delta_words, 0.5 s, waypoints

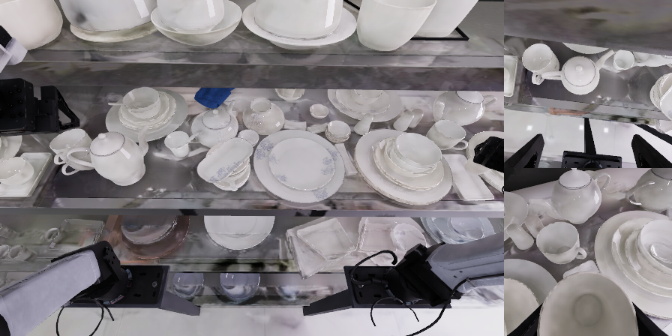R 613 427 354, 38 57 73, 89 0 -46, 72. L -335 263 273, -3 85 53, 99 -3 10, 86. Camera 566, 1 81 58, 100 -1 0

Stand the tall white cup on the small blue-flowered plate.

R left 68 up 9 near 46 tipnear 4 ccw 6 tipleft 4 close 7 L left 2 down 10 away 9 tipaway 12 ccw 12 tipright 4 close 15
